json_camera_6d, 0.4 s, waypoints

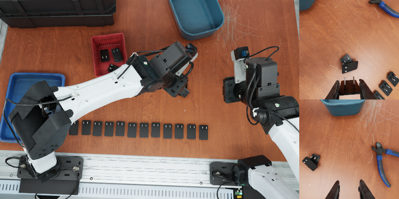R 244 -56 769, -11 -34 94, 99 -16 6, 31. L 92 -59 800, 44 0 90, 69 64 -34, 29. Camera 855, 2 -26 -96
{"right": {"position": [0.244, -0.056, 0.769], "rotation": [-0.127, -0.929, -0.348, 0.986, -0.156, 0.059], "gripper": 0.031}, "left": {"position": [0.092, -0.059, 0.800], "rotation": [0.573, -0.770, -0.281, 0.692, 0.638, -0.337], "gripper": 0.029}}

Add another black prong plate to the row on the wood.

{"right": {"position": [0.244, -0.056, 0.769], "rotation": [-0.127, -0.929, -0.349, 0.986, -0.156, 0.059], "gripper": 0.030}, "left": {"position": [0.094, -0.062, 0.793], "rotation": [0.563, -0.769, -0.302, 0.688, 0.639, -0.343], "gripper": 0.023}}
